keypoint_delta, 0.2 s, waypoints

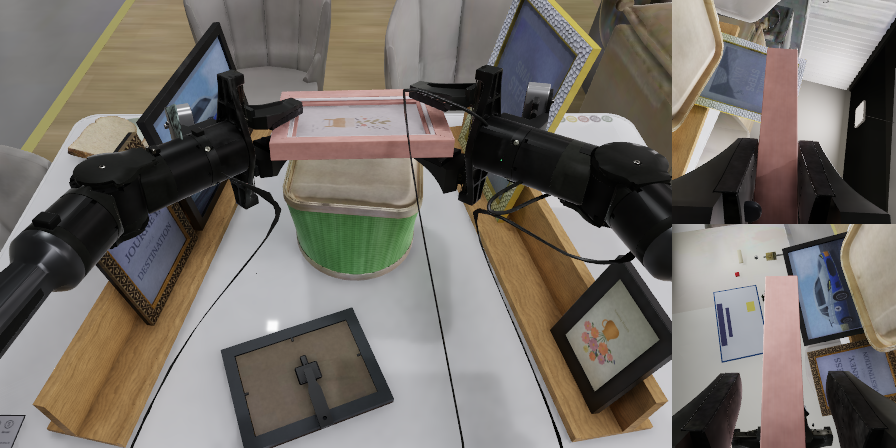R 95 356 474, -73 15 66, 2 98 -21, 53. L -56 357 473, 70 15 70, 0 -98 21, 20. Camera 706, -1 75 67, 100 1 0

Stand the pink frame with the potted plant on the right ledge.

R501498501501540492500457511 L500500500500520496500480504
